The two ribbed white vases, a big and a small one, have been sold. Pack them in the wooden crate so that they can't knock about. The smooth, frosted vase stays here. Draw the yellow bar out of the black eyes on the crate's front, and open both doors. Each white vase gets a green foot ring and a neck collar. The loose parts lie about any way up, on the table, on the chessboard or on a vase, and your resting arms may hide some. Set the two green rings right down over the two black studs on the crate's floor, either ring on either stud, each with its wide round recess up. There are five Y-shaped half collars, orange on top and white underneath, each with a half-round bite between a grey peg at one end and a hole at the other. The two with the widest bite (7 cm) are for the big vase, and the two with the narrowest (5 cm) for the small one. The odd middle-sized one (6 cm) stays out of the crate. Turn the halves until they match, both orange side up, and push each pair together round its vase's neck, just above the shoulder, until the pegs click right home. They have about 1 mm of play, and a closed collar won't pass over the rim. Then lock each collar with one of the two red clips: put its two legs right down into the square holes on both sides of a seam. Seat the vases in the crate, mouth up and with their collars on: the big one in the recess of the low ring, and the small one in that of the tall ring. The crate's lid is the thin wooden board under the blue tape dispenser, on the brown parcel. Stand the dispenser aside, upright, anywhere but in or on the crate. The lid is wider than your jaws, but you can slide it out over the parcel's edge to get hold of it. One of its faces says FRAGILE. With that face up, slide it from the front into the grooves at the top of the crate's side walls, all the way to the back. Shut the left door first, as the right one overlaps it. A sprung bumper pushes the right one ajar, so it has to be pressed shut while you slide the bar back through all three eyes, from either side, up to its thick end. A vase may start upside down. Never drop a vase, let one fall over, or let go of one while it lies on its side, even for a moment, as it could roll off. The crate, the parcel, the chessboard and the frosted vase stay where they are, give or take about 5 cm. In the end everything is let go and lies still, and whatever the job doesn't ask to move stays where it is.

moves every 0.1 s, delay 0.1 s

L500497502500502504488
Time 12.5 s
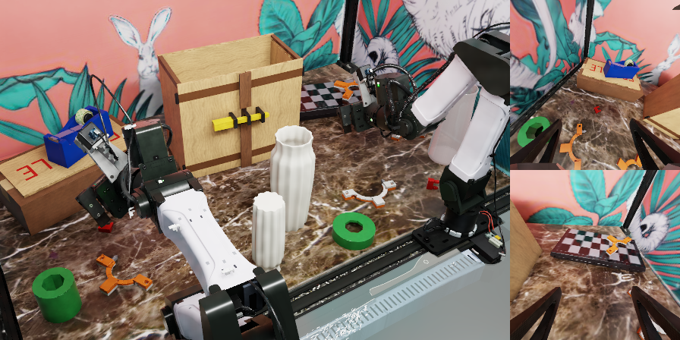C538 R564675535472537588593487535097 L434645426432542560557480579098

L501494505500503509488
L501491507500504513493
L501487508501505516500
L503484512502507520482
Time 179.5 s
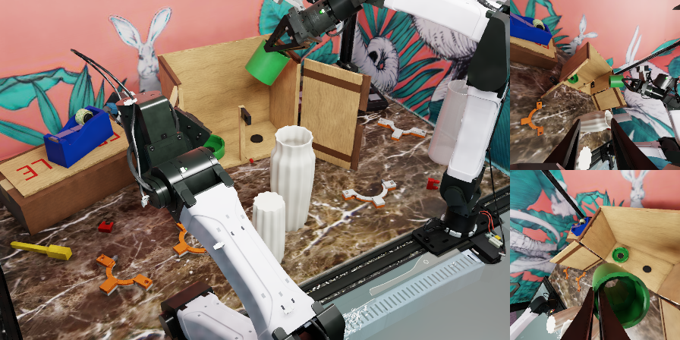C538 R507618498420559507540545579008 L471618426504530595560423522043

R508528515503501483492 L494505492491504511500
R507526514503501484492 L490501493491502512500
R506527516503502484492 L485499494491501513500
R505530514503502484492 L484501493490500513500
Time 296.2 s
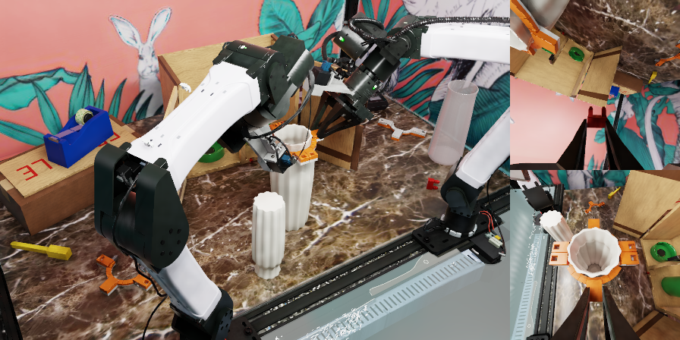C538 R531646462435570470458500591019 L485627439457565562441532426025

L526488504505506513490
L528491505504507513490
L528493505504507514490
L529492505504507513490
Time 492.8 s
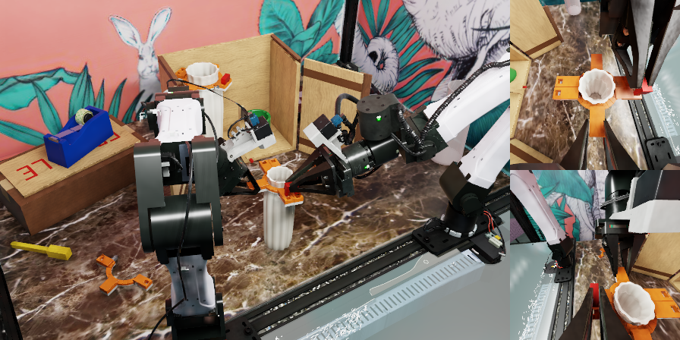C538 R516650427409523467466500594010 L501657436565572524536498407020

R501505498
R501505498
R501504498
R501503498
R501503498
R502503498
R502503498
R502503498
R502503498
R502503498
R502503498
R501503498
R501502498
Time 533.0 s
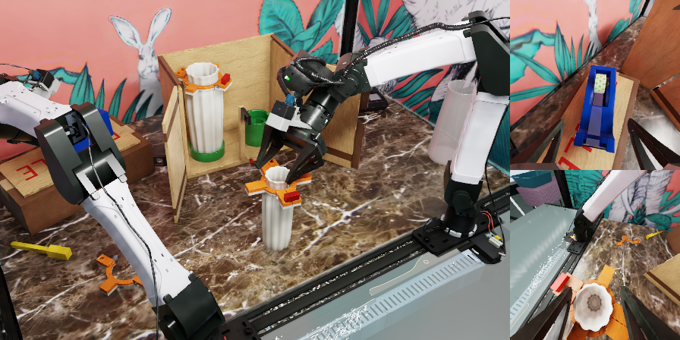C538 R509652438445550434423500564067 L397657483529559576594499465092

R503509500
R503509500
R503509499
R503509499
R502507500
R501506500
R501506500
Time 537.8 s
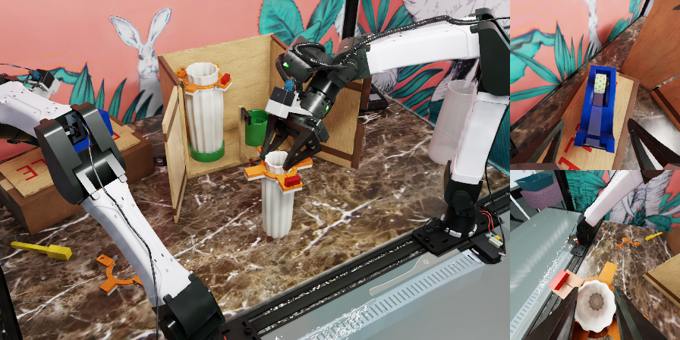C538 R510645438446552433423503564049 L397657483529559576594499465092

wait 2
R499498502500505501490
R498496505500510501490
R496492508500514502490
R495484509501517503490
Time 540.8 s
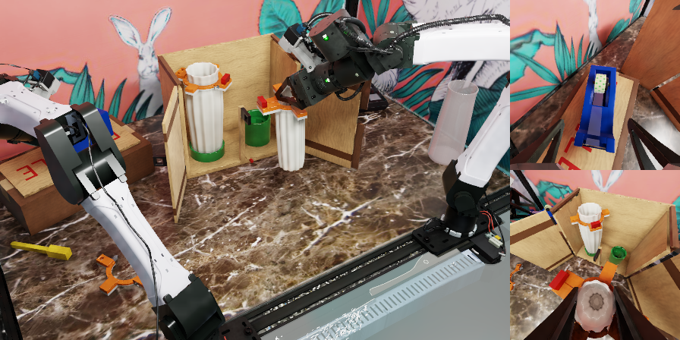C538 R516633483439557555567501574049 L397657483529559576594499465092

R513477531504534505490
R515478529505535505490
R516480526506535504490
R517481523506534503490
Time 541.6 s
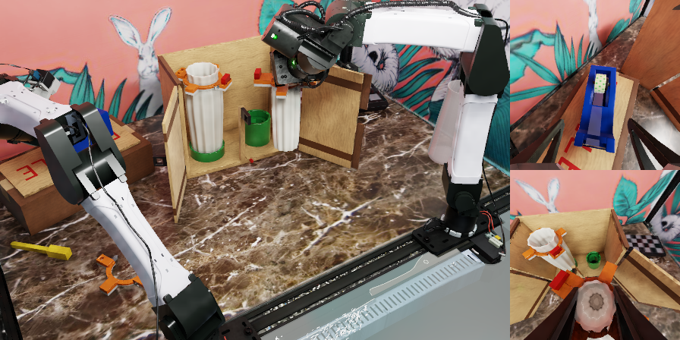C538 R515628495476557578596502528049 L397657483529559576594499465092

R511491519507513500490
R510489517508510500490
R506486517508508501490
R503484516508506502490
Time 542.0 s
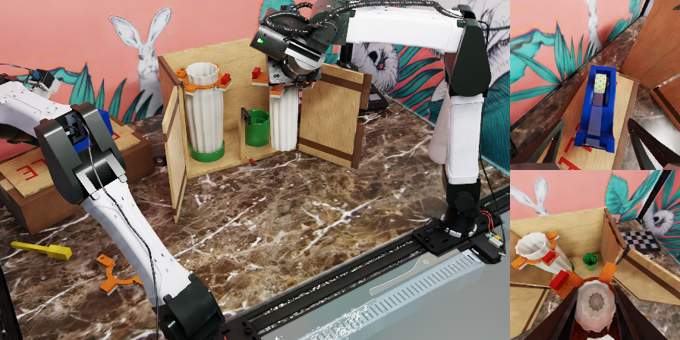C538 R515630497483558580598501521049 L397657483529559576594499465092

R501484516508504502490
R501484516508503503490
R501486514508503502490
R502488511507503501490
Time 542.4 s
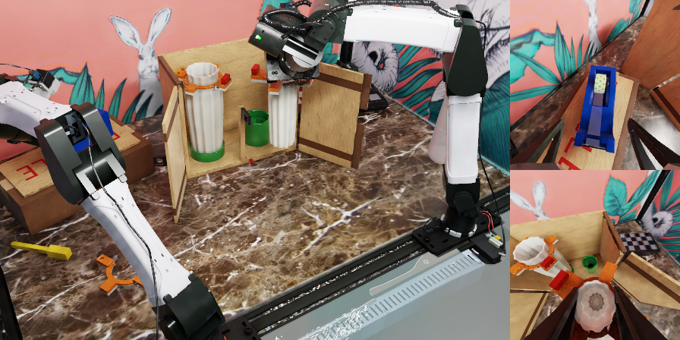C538 R514629500483557580598502519049 L397657483529559576594499465092

R504489508507503500490
R504490508507503500490
R504490508507504501490
R504490508507504501490
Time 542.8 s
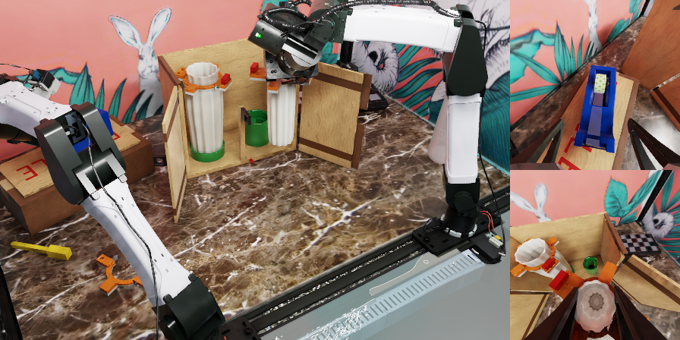C538 R514629500482557581598502520049 L397657483529559576594499465092

R505490508506504501490
R505490507506504500490
R505490507506504500490
R505490508506504500490
R505490507507504500490
R505490507507504501490
R505490508506504501490
R505490508506504501490
R505489507507504501490
R501488514508504502490
R496485522509503503490
R493486528509503502490
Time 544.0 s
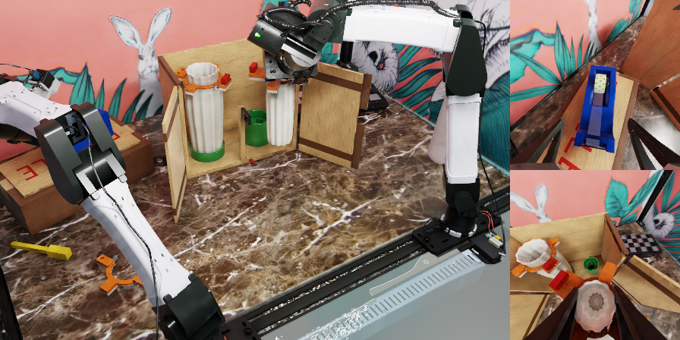C538 R513628501482556581598503520049 L397657483529559576594499465092

R490489531508503501490
R488491532507503501490
R486489533506503502490
R487486534506502503490
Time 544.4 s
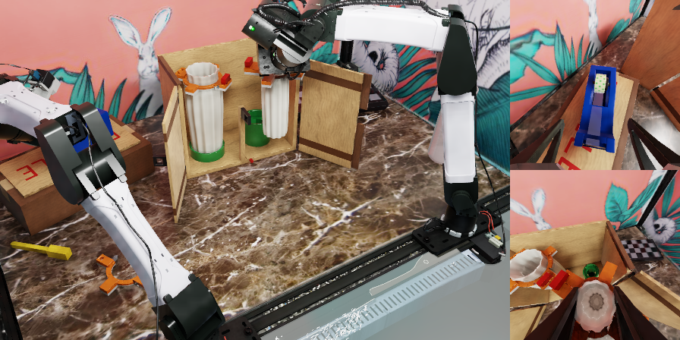C538 R510630509484554582598501519049 L397657483529559576594499465092

R487485534506502503490
R488485533505502503490
R487486533505502503490
R488487531505502503490
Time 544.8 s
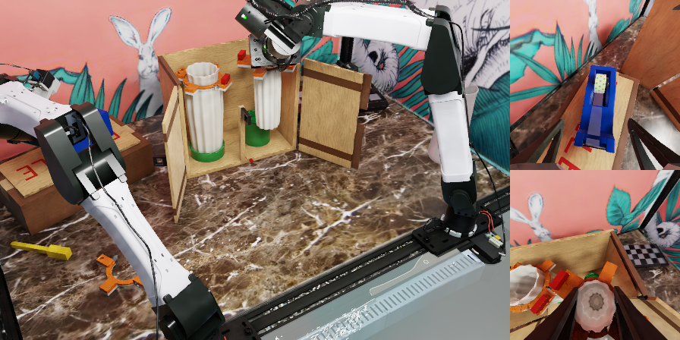C538 R506630518484554583598501518049 L397657483529559576594499465092

R490489529505502502490
R492489524505502502490
R493489521506502503490
R495489518505503503490
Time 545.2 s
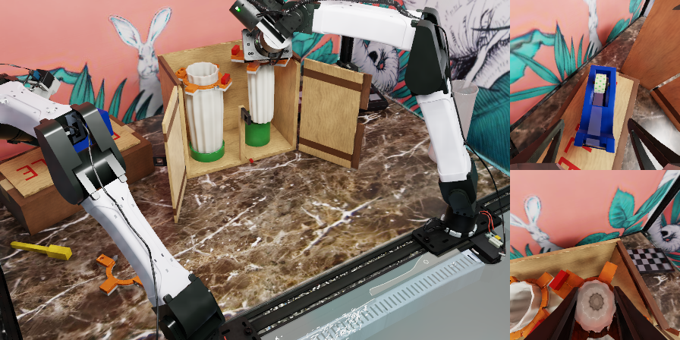C538 R503631526484554582598501519049 L397657483529559576594499465092

R495489517505503504490
R496488515505503504490
R500491511505503503490
R501492509505503503490
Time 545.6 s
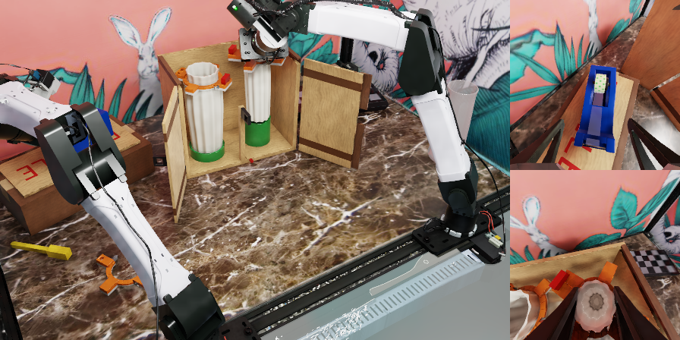C538 R501632529484555582598501519049 L397657483529559576594499465092

R502494508505503502490
R503495507504503502490
R505495507504503501490
R504493507504503502490
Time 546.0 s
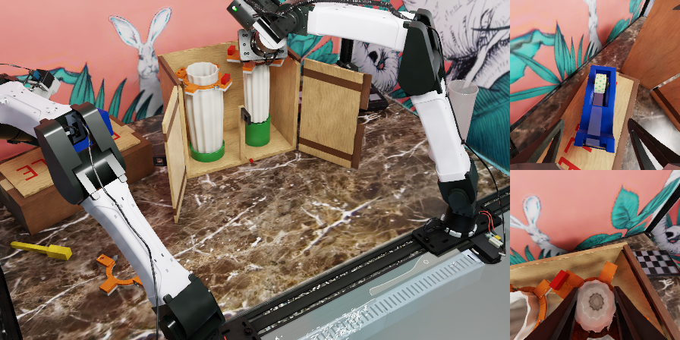C538 R501633529483554582598501519049 L397657483529559576594499465092

R502493508505503502490
R502492507505504502490
R503491507505504502490
R504492507505504502490
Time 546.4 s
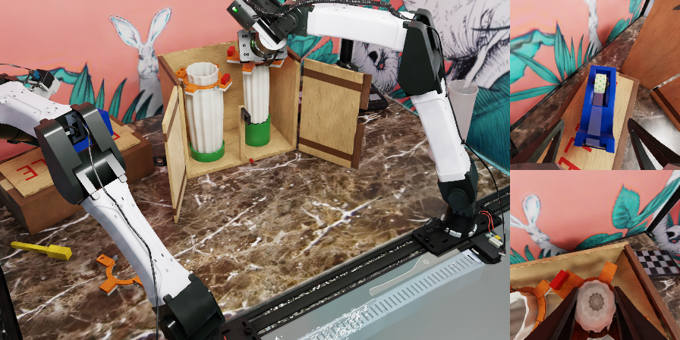C538 R500633530483555582598502520049 L397657483529559576594499465092

R503492507505504502490
R503492507505504502490
R504492507504504501490
R504492507504504501490
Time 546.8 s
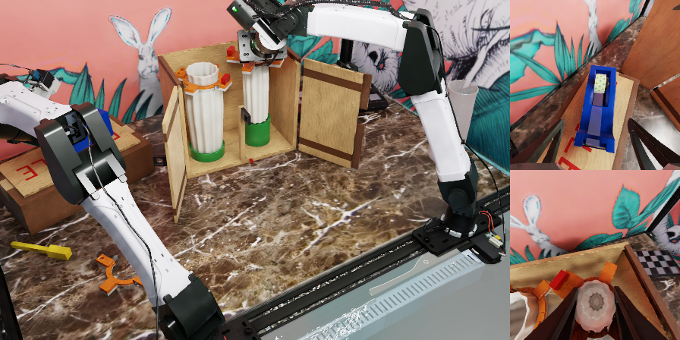C538 R500633530483554582598502520049 L397657483529559576594499465092

R504492507504504501490
R504491507504504501490
R504491506504504501490
R504491506504504501490
R504490505504503501490
R504490505504503501490
R504490505504503501490
R504490505504503502490
R504490505504504502490
R504491505504503501490
R503491505504503501490
R503491505504503501490
R503490505504503502490
R503491505504503502490
R503491505504503502490
R503491505504503501490
R503491505504503501490
R504491504504503501490
R504491504504503501490
R503491504504503501490
R504491505504503501490
R504491504504503501490
R503491504504503501490
R503491504504503501490
R503491504504503501490
R503491504504503501490
R503491504504503501490
R503492504504503501490
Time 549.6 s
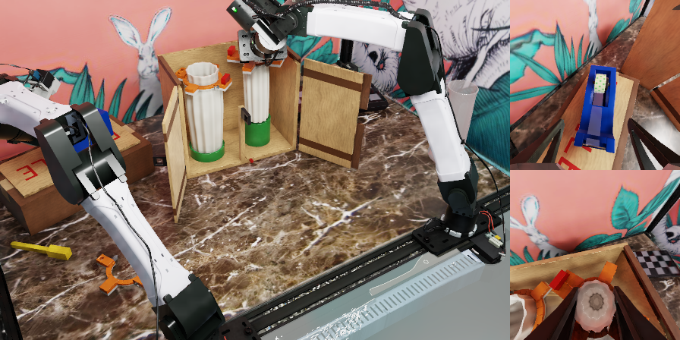C538 R501633530484554583598501519049 L397657483529559576594499465092

R501492503503502502490
R500494502
R500495501
R500496501
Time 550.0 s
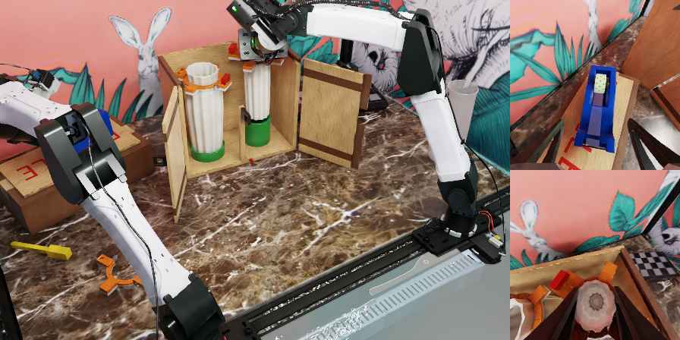C538 R501632531485552584599501517049 L397657483529559576594499465092

R500496501
R500496500
R500495500
R500493501502500503490
R501493501502500503490
R501494501502500503490
R503496500
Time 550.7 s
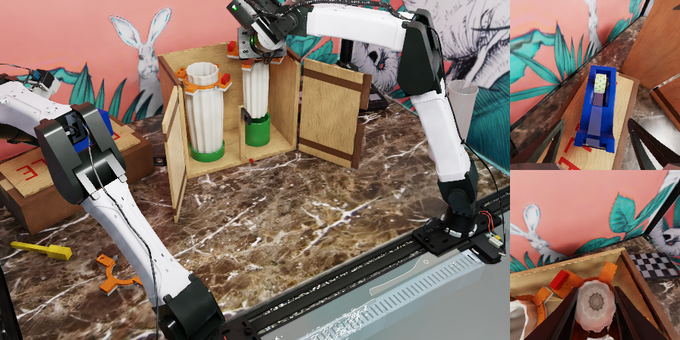C538 R500631532484550585599503517049 L397657483529559576594499465092

R504497499
R505497499501500502490
R506496499
R504500499
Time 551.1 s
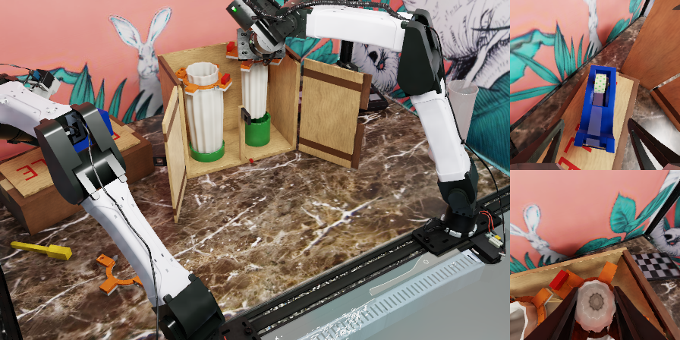C538 R500633532484550585599503517049 L397657483529559576594499465092

R502500499500501502490
R503491495501500504490
R504484491502500505490
R507485492502500505490
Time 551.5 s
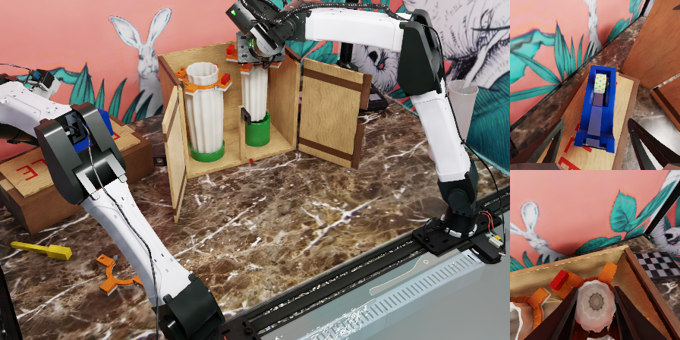C538 R500634532484550585599503517049 L397657483529559576594499465092

R511486496501501504490
R511487498501500504490
R510488501501500503490
R504494503
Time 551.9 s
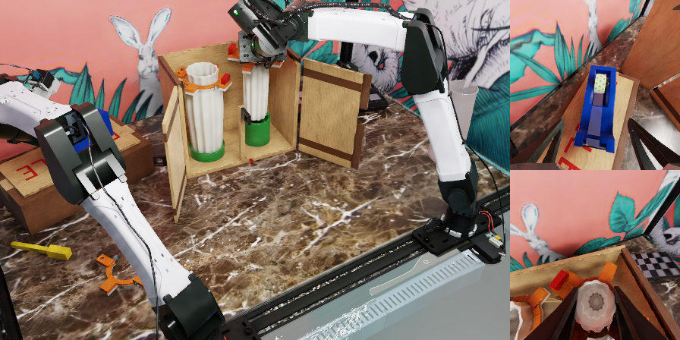C538 R501633532484549585599503516049 L397657483529559576594499465092

R497498505500500501490
R497500502
R496502499499500500490
R497505495
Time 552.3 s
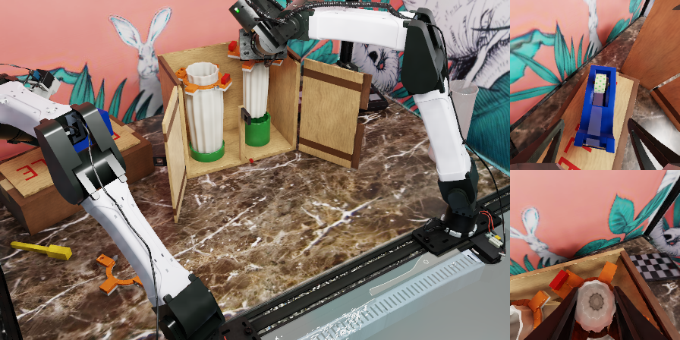C538 R501632533484549586599505516049 L397657483529559576594499465092

R497506492499501499490
R502499494500501501490
R506491495501501504490
R505492495501500504490
